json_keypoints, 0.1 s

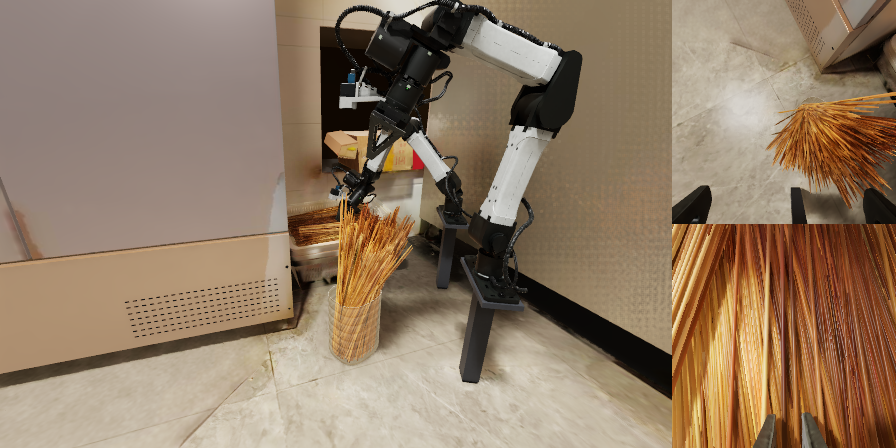R 446 -341 231, 59 38 -71, 52 -86 -2, 16. L 280 274 605, 46 -1 -89, -2 -100 0, 94. Camera 252 908 681, 15 -92 -35, -99 -16 0
{"right": {"points": [375.0, -386.1, 316.5, 436.7, -325.5, 231.4, 455.3, -356.3, 230.5]}, "left": {"points": [225.2, 274.8, 711.3, 279.2, 217.0, 604.5, 281.0, 331.0, 604.6]}}

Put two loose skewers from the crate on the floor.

{"right": {"points": [374.8, -385.7, 308.0, 436.4, -326.1, 222.2, 454.7, -355.9, 221.8]}}
